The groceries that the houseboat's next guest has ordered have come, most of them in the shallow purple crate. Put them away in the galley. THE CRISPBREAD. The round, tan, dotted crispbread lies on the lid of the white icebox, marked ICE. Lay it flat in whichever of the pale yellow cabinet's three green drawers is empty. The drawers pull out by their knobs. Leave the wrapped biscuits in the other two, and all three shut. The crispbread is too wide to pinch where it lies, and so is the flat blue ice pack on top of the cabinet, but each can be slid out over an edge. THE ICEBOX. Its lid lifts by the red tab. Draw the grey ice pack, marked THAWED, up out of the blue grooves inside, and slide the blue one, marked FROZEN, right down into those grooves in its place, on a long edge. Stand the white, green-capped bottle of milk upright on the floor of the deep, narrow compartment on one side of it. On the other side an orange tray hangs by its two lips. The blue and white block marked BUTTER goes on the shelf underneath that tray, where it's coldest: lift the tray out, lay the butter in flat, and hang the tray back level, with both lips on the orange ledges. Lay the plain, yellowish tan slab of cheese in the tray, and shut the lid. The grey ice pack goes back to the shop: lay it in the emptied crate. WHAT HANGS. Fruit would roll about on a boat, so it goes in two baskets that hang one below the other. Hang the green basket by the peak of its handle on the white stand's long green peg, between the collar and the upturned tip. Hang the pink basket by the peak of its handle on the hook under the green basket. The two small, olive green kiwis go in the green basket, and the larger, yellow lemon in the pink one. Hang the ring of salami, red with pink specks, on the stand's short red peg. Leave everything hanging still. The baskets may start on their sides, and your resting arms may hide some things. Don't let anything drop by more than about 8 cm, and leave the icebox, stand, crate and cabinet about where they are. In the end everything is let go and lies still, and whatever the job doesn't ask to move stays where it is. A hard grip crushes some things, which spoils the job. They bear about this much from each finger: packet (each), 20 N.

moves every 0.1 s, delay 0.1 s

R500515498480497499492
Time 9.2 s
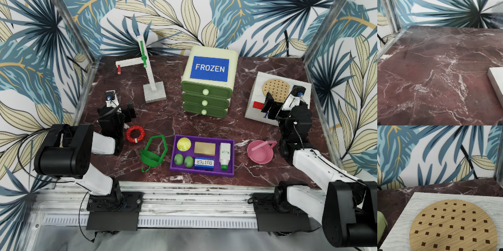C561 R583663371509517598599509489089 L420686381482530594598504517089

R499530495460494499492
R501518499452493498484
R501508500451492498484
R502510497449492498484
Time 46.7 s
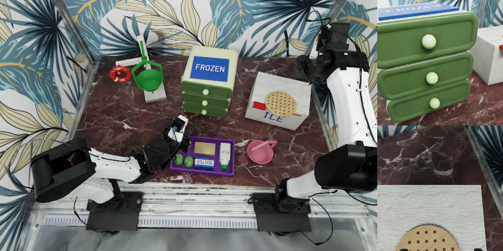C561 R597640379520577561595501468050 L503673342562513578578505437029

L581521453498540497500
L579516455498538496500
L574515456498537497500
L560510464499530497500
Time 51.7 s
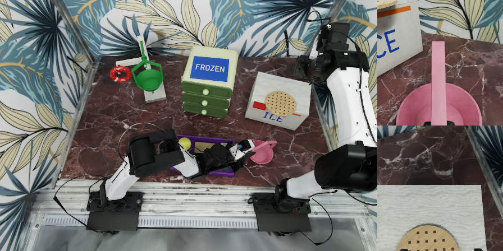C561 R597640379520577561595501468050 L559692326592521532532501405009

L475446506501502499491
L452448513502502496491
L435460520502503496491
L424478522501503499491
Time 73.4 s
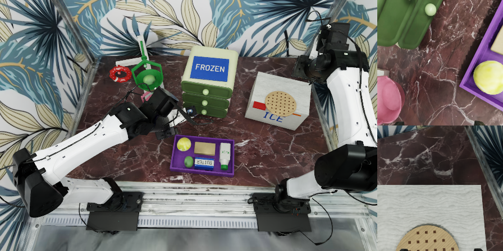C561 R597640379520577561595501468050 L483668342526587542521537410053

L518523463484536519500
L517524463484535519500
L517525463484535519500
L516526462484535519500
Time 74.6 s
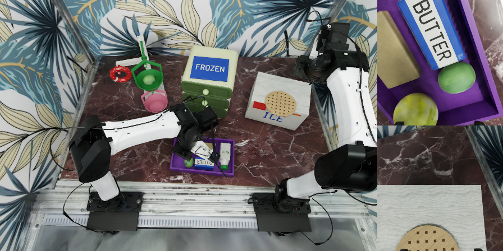C561 R597640379520577561595501468050 L496688325503600504449505414053

L499495490496502502500
L499495490496502502500
L499497492496502502500
L497499494497501502500
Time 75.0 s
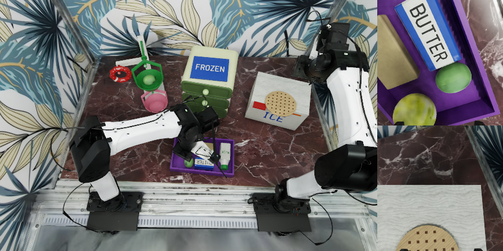C561 R597640379520577561595501468050 L496686323502600502447503415053

L497501497
L499500498
hold
hold
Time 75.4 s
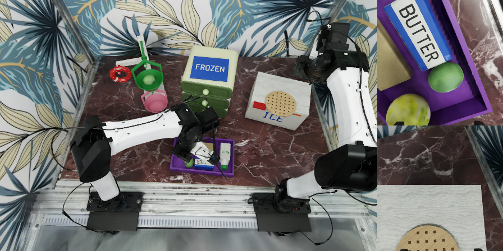C561 R597640379520577561595501468050 L496686322500600500447500415053

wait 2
L505513503502500498500
L508526505503500496500
L506535503502500497500
L502538502
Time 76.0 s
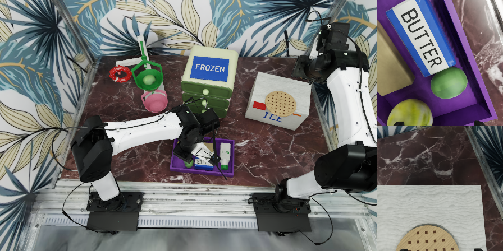C561 R597640379520577561595501468050 L496691322501600501447501415053

L503532502
L503527503501500498500
L503524503
L501524502
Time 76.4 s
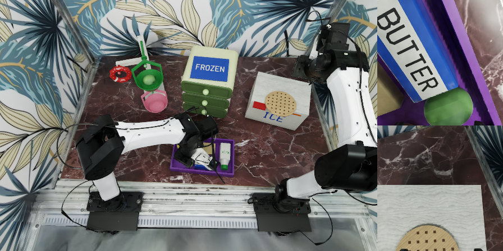C561 R597640379520577561595501468050 L497700322502600501447501415053

L498522500500500500500
L496521500501500501500
L497515501
L496510501
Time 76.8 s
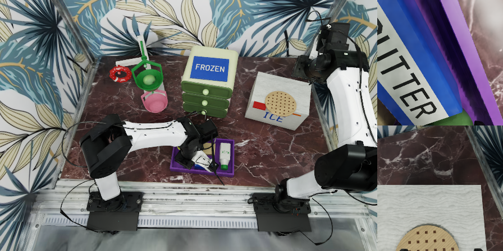C561 R597640379520577561595501468050 L497705322501600500447500415053

L497506502
L496505501
L496505501
L495505501
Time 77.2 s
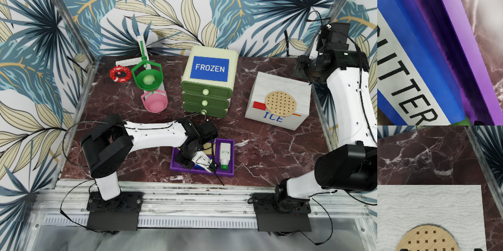C561 R597640379520577561595501468050 L497706322502600500447501415053

L496504501
L497502501
L498501502
hold
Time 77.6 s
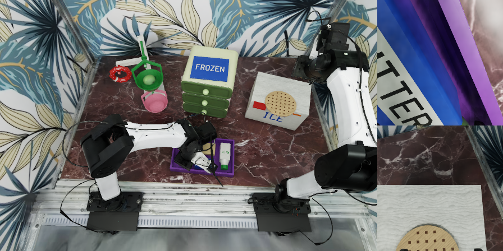C561 R597640379520577561595501468050 L496707322501600501447501416053

hold
hold
hold
L500499500499500500495
L500499500499500500495
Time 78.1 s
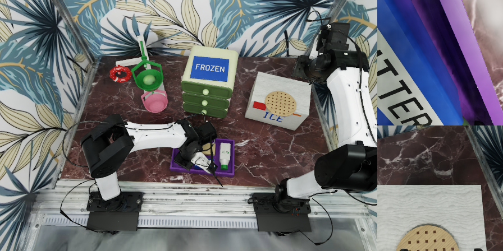C561 R597640379520577561595501468050 L496707322501600501446501416051

L500499499500500500494
L500499499500500500494
L500499499499500500494
L500499500499500500494
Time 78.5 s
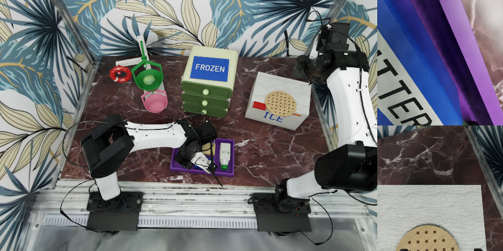C561 R597640379520577561595501468050 L496707322501600501446501416043

L500499500500500500494
L500499499500500500495
L500500499500500500495
L496485498499499502507
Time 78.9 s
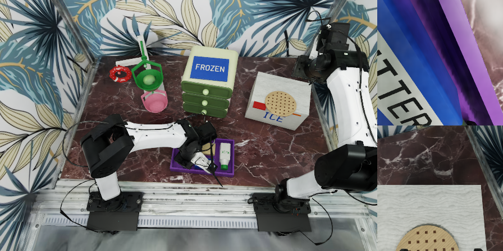C561 R597640379520577561595501468050 L496707322501600501446501416041

L492470496498498504500
L495455501501493499500
L499445508506488492500
L498450513509482487500
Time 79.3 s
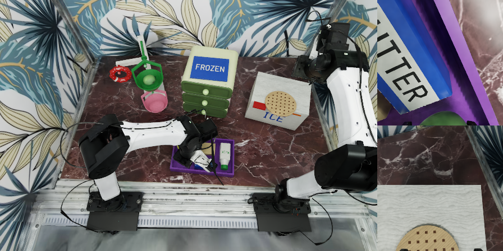C561 R597640379520577561595501468050 L495698322501600501448501414041

L496459518511477485500
L494470521512473484500
L491477521512471484500
L490478523513469482500
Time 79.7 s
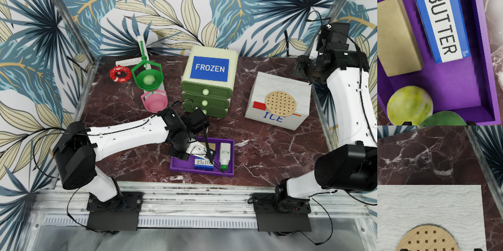C561 R597640379520577561595501468050 L492687325513598512469515406041

L492475527515468480500
L492473528516467479500
L492472529517467478500
L491472529517466478500
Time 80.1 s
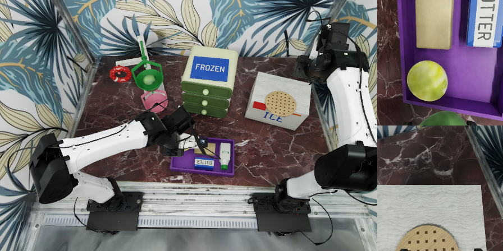C561 R597640379520577561595501468050 L487681330523593528499529404041

L490471530517466478500
L490470531517466477500
L489469531517465477500
L488468530518465476500
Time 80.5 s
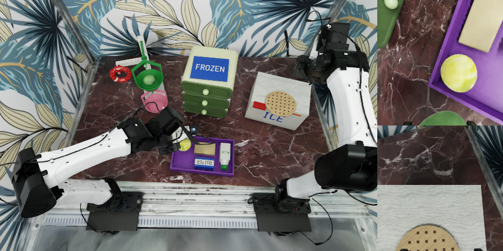C561 R597640379520577561595501468050 L483676335527585545528537412041

L488467530518465476500
L486466530519465476500
L486465530519465476500
L485465529519465475500
